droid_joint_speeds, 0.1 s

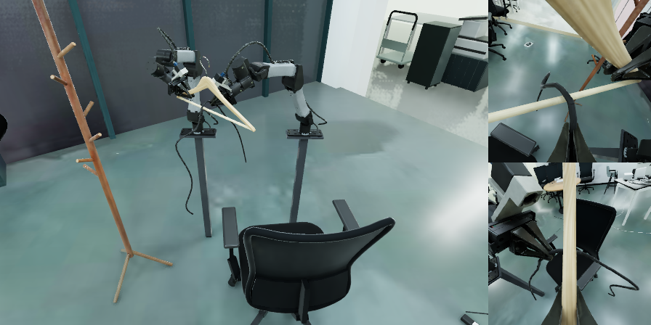R joints -17 85 100 -71 -62 -43, 332 -257 1265, 51 77 -39, 78 -60 -16, 11. L joints -50 118 128 -38 16 -8, 343 -165 1235, 34 -83 -44, -84 -48 26, 6. Camera 1544 5 1779, -81 -2 -58, -3 100 0

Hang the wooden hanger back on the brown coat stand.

[-0.01, 0.09, 0.20, -0.10, 0.00, -0.01, 1.00, 0.00, 0.00, 0.00, 0.00, 0.00, 0.00, 1.00]
